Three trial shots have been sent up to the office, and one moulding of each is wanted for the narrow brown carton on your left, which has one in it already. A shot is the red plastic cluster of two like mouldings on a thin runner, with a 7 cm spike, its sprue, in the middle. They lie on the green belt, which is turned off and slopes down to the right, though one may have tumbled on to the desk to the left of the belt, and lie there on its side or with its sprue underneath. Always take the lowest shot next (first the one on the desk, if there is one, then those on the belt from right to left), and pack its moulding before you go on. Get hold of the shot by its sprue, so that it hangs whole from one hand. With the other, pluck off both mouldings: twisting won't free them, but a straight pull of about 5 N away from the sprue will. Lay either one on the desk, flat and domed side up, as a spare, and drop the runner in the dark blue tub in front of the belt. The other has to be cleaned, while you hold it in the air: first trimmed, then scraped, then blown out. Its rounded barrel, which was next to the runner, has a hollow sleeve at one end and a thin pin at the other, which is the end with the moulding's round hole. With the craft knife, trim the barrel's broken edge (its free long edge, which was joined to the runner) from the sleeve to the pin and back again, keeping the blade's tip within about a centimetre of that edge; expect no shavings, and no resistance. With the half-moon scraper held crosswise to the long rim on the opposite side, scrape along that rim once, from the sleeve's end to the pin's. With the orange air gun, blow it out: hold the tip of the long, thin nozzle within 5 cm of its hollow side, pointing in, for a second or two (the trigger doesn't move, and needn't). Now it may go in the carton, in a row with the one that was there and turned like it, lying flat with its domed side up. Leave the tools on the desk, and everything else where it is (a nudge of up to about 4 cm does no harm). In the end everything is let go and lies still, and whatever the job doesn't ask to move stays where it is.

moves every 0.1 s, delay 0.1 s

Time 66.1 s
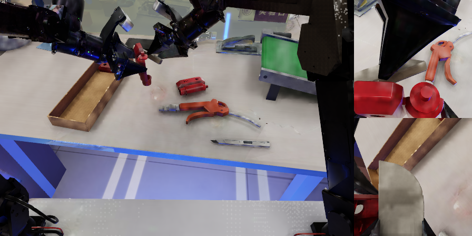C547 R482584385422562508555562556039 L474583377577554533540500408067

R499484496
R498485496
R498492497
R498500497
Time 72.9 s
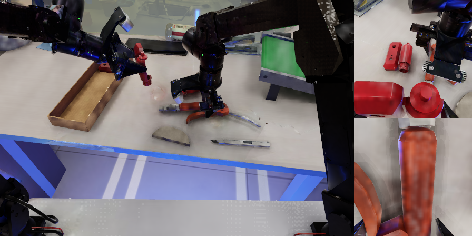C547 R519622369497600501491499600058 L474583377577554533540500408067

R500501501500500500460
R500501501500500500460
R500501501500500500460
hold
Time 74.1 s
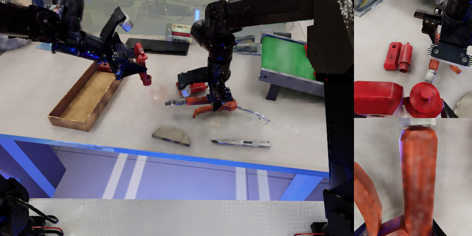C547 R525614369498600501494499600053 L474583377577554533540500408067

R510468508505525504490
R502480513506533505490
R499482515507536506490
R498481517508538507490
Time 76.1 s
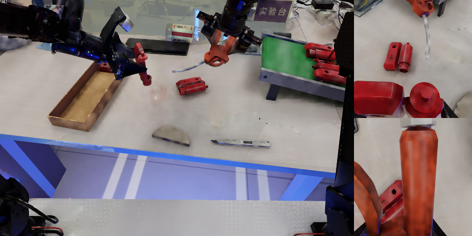C547 R527587396492589544587528459053 L474583377577554533540500408067

R471487499504506504490
R485492500503503501490
R496492501503502500490
R502491503504502500490
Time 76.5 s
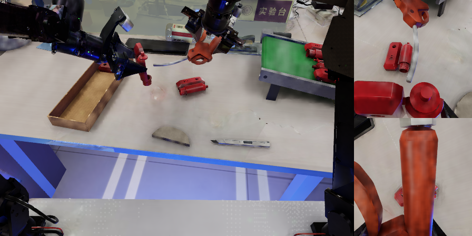C547 R517585395491588546583532454053 L474583377577554533540500408067

R502490504504502500490
R502490504503501500490
R502490504504501500490
R501492502
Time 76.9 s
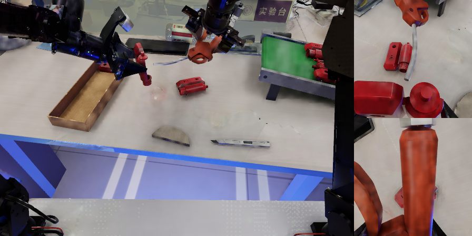C547 R518585395491588547582533454053 L474583377577554533540500408067

R501495501
R500495501
R499498501
hold
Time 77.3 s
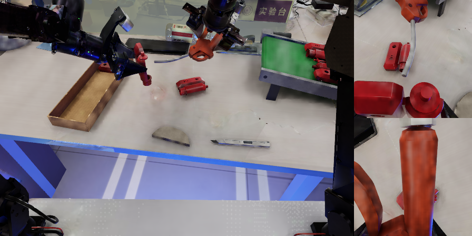C547 R518583396492587549582533454053 L474583377577554533540500408067

hold
hold
hold
hold
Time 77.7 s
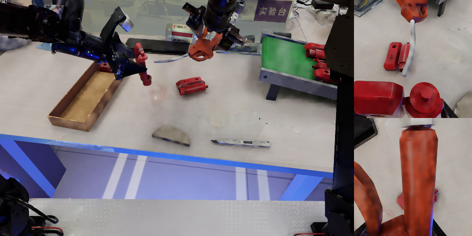C547 R518583396492587549582534454053 L474583377577554533540500408067

hold
hold
hold
hold
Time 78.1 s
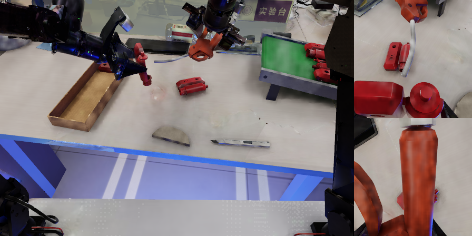C547 R518583396492587549582534454053 L474583377577554533540500408067

hold
hold
hold
hold
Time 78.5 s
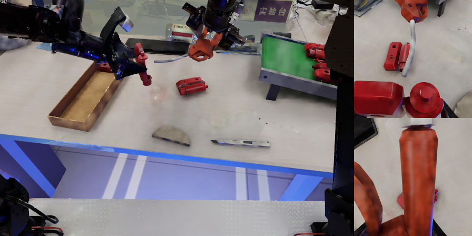C547 R518583396492587549582534454053 L474583377577554533540500408067

hold
hold
R512500505
R525500509
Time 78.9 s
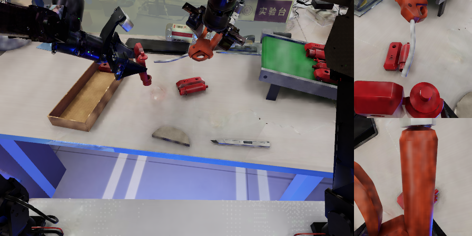C547 R518583396492587549582534454053 L474583377577554533540500408067

R528502508499493496490 L497498506494496499490
R522504502498485492490 L493495511489492498490
R504507491496474489490 L487494517481485497490
R495510485494468486490 L483494521475480495490
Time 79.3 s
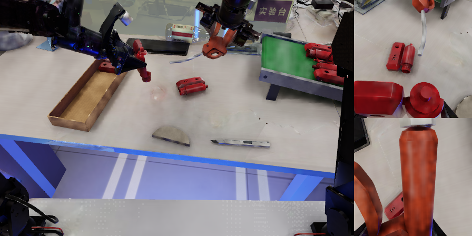C547 R527584399493587548588528462053 L473581380576556534545493411067

R491511482494465485490 L481497522472477494490
R490513481494464484490 L480499520471476494490
R492513480493464485490 L480500518471476494490
R492512481493464486490 L479501517471475494490
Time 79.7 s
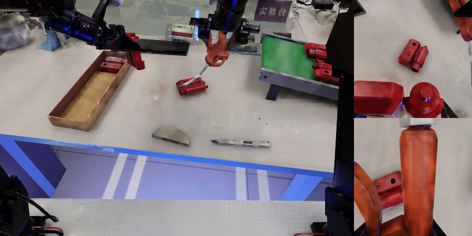C547 R524586393491591540600509500053 L467579389570562535565464433067

R493512480493464487490 L479505516471475494490
R493511480493464487490 L478507515471475494490
R493511480493463488490 L477509514472475494490
R493510479493463489490 L477510513472475494490
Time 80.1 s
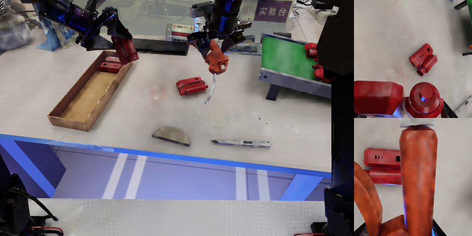C547 R521589388492595531591494542053 L459580395564570533577443472067

R494510478492463490490 L477512511473474494490
R494510478492463490490 L477514510473474494490
R494510478491462491490 L477515509473474494490
R494509478491462492490 L477517508473474495490
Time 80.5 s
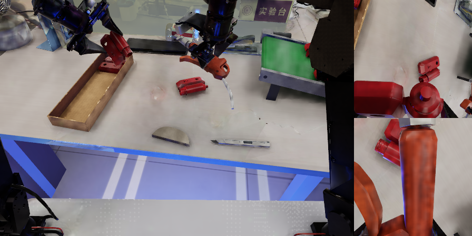C547 R519591381493597521562488578053 L451584401559576528575436517067

R495508478491462493490 L476520506473473495490
R496508477490463493490 L476521505473473495490
R497517477490464494490 L476523504473473496490
R498525477490465495490 L476524503473473496490
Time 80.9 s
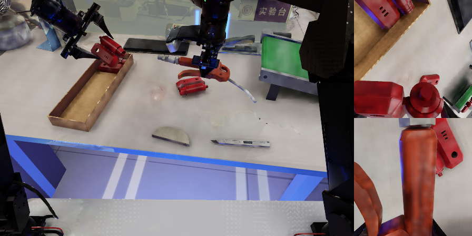C547 R517593375495599511520490597053 L442591404555581522559444559067

R502542482491475497490 L476526500473473496490
R504553488494485499490 L475527499474473497490
R504554493496493501490 L481523497478478498490
R503547497498497502490 L486518496483483499490
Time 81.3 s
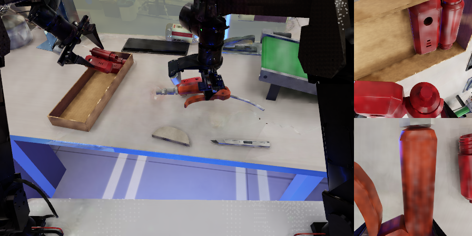C547 R519609370499600502493498600053 L434600406552584514533465588067

R500534498 L493509496490490499490
R499526496 L496503497495495500490
R499515494497500501490 L499500497497499500490
R500508493496500501490 L499501497
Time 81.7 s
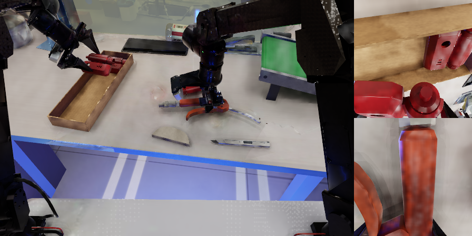C547 R519620371498600504491495600053 L432603406551585511523474594067

R500505493496500500490 L499502496
R501504492496500500490 L499502496
R501504492496500500490 L499501497
R501504492496500500490 L499501498
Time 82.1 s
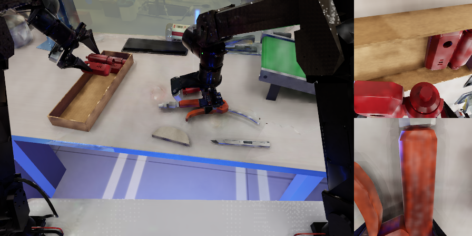C547 R519621371497600505491495600053 L432603406551585510523475594067

R501503493496500500490
R501503494497500500490
R500502497
R500500499
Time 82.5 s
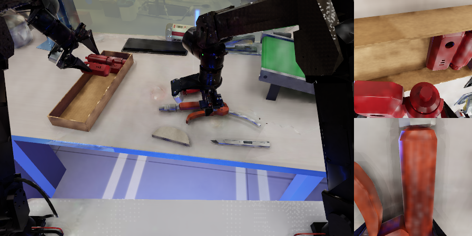C547 R519622370497600502491498600053 L432603405551586509523476594067

hold
R500500499499500500526 L500511501497500501490
R500500499499500500526 L500522502494501501490
R500486500500500500521 L501527502492501502490
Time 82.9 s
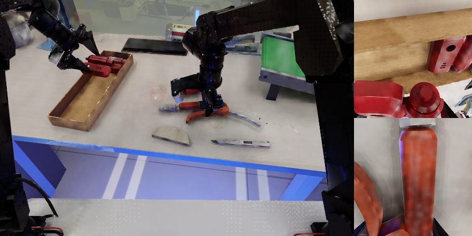C547 R519622369497600501491499600065 L431605406550586508523478595067

R501473501 L502524502492501502490
R509456511501504505500 L502517502495500501490
R518445521502509510500 L501514501497500501490
R531443530503513515494 L500506501
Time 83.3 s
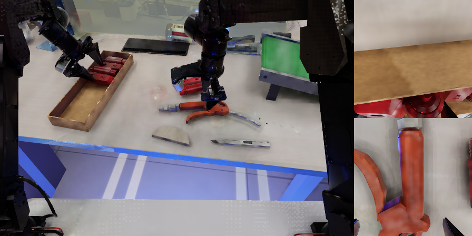C547 R520611372493600502495498600077 L432614406549587499524487596067

R537445531504514517494 L501501501
R542448529505514518492 L502498502
R544449528506514518495 L501498502
R548452524506514518492 L501499501500500500514
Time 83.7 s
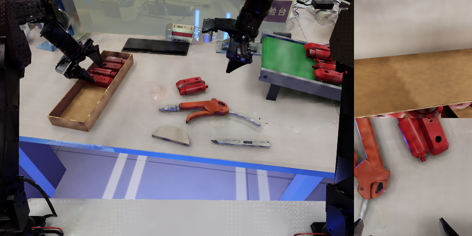C547 R536591384473596512516493598069 L432616406548588499524488596067

R552455522506514518494 L501500500500500500510
R557461518507514518492 L501489499502500499509
R559465516508514518494 L500479498505500499500
R563472513508514517492 L497463491513500497500
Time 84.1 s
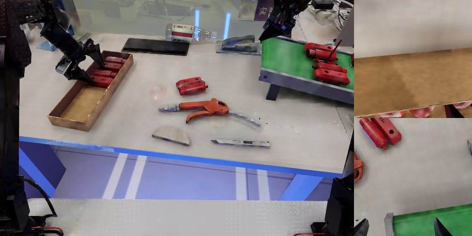C547 R558575393457586527539491592059 L432615406548588499524488596076

R564475512509514517494 L494454485518500495500
R567485509509514517492 L492460487518501496500
R568492508509513516494 L494471491516501497500
R569499505509513515492 L498486496509501498500
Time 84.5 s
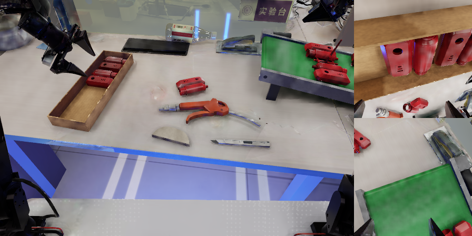C547 R584567396448572546559492580050 L429601400552584514522471593076

R569503501509513514495 L500492501505501499500
R568508496509512514493 L500496502503501499500
R568513493509512514495 L501497501
R566519488509512513493 L501497502
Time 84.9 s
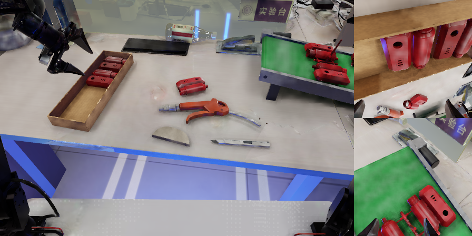C547 R612570394447557562574497567041 L429600399553583517522467592076

R564521484509512513495 L501496502
R560524480509512512494 L500496501
R558526477509512512500 L500497501
R543521481508509509500
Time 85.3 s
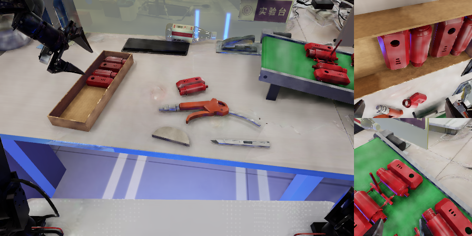C547 R634578388450545574584504554034 L429599399553583518522465591076

R530515485507506506500
R512505494505502503500
R503500499504500501500
R500498501
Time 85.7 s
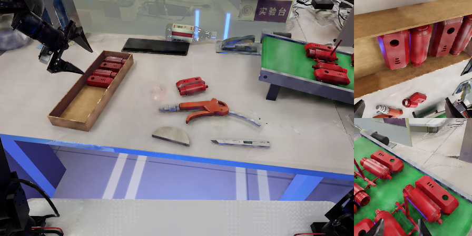C547 R647585381455535582589509545033 L429599399553582519522465591076

R499498502
R499498502
R499498501
hold
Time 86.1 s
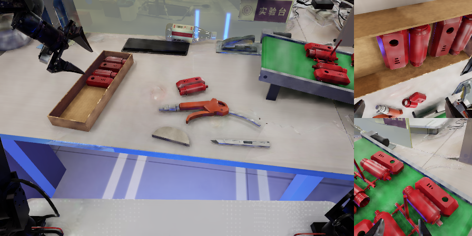C547 R647585381455534582589508546033 L429599399553582519522465591076

hold
hold
R497512505499500500500
R493524511498500500500
